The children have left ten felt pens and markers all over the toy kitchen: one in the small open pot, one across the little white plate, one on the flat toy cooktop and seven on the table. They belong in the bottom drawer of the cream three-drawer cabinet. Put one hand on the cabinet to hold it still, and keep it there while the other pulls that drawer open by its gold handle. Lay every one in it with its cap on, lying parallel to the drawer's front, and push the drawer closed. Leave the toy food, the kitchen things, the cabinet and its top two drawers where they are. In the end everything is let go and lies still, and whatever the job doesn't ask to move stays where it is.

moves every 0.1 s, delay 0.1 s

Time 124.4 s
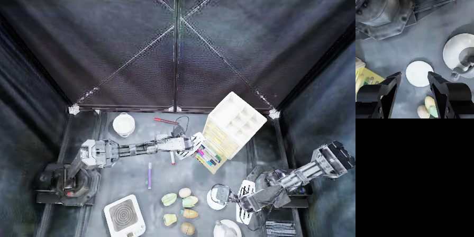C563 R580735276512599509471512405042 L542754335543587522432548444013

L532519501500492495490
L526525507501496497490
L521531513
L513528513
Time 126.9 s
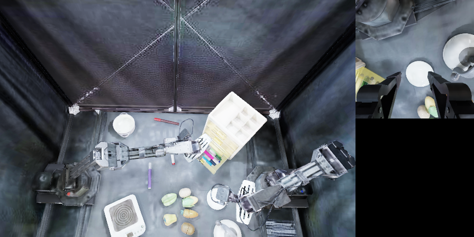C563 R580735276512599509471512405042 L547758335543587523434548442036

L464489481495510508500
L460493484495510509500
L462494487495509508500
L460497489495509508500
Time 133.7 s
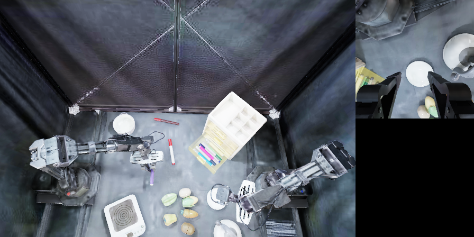C563 R580735276512599509471512405042 L481763310520595475402519496013

L503493506
L502495506
L502496504
L502497503
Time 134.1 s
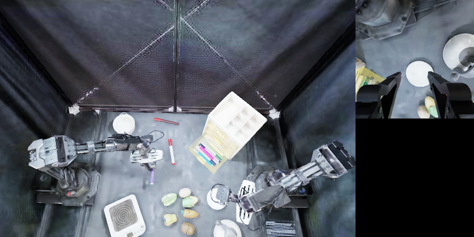C563 R580735276512599509471512405042 L481762312521595476402520495013

L502498501
L501498501
hold
hold
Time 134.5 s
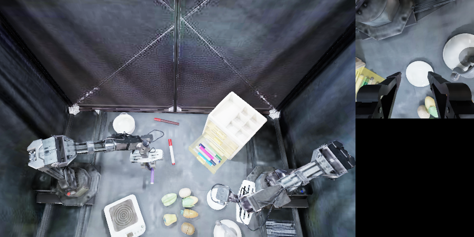C563 R580735276512599509471512405042 L482762312521595476402521495013

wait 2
L515498504501496498490
L529497509503491497490
L527500508503492498490
L529502506503493498490
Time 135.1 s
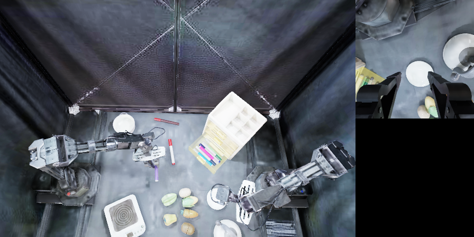C563 R580735276512599509471512405042 L489759316527594481404524486013

L534501506503492498490
L538501507503490497490
L540500508503490496490
L541500509504490496490
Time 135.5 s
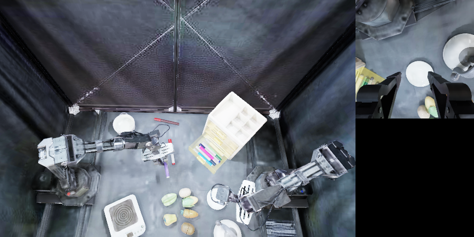C563 R580735276512599509471512405042 L499758319532594487407528476013

L540501508504490496490
L541501507503490496490
L541500508503490495490
L541499508503490495490
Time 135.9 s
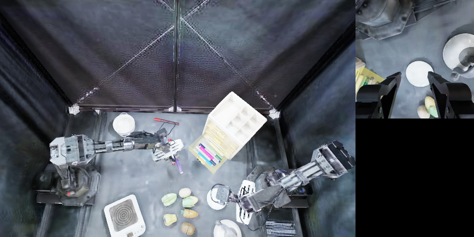C563 R580735276512599509471512405042 L515757324539592496414535461013

L541499508503491495490
L542499507503491494490
L541499507503491494490
L542499508503491494490
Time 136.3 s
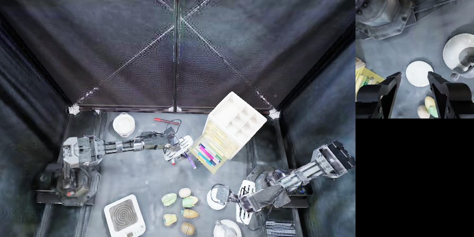C563 R580735276512599509471512405042 L527756329544590504422540452013

L542499508503491493490
L541500508502491493490
L539506509502492494490
L538513511502494494490
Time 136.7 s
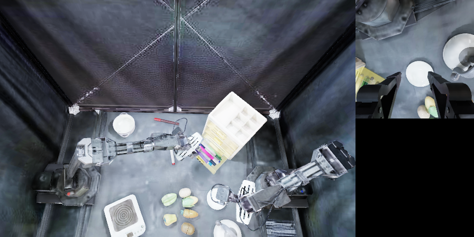C563 R580735276512599509471512405042 L541755333550586512433547442013

L532514509502496495490
L525520509501498497490
L521526511
L517526511
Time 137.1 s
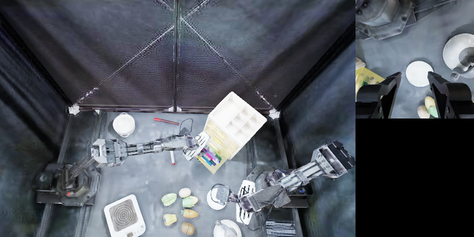C563 R580735276512599509471512405042 L552763338553584515438550439013

L513522512
L509513510
L507508507
L505502503
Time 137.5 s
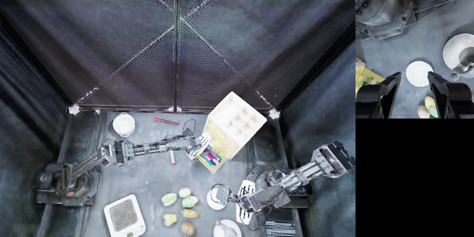C563 R580735276512599509471512405042 L555769341552584515439550439013

L503501501
L502498501
L502498501
L501498501501501499514
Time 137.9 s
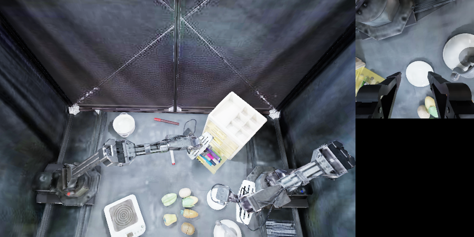C563 R580735276512599509471512405042 L555770341553584515439550439013

L501498501501501499513
L500499501501500500510
hold
hold
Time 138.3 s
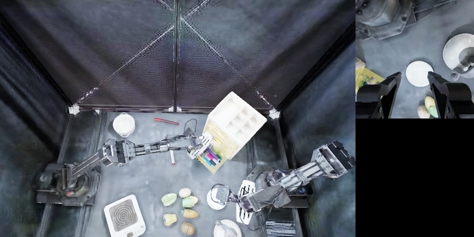C563 R580735276512599509471512405042 L556770341553583516438551440024

hold
L494488494
L488476488
L476458484499499500500
